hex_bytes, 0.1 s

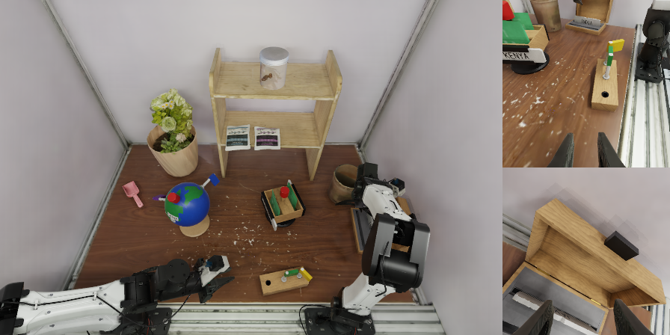R 469 771 421, 72 69 -1, 36 -39 -85, 57. L -68 763 226, 85 43 31, 34 1 -94, 25. Camera 883, 0 77 64, 100 0 0

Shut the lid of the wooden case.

82981080C7C08868AC60E800800800800800800BA2
